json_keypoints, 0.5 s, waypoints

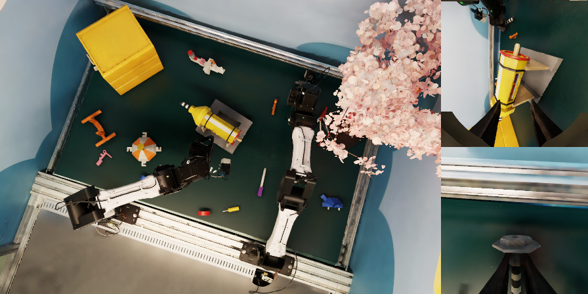R 658 -248 32, 70 5 -71, 7 -100 0, 22. L 331 19 152, 80 -24 -55, -58 -9 -81, 50. Camera 173 -67 1404, 12 4 -99, 30 -95 0
{"right": {"points": [573.6, -254.0, 117.1, 656.6, -227.0, 32.1, 659.7, -268.7, 32.2]}, "left": {"points": [234.7, 47.8, 218.2, 310.6, 16.3, 124.0, 351.2, 22.5, 180.6]}}

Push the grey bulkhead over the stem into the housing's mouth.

{"right": {"points": [549.4, -244.9, 170.8, 623.7, -221.3, 79.1, 628.4, -240.7, 80.0]}, "left": {"points": [234.7, 47.6, 218.3, 310.7, 16.3, 124.1, 351.1, 22.5, 180.5]}}
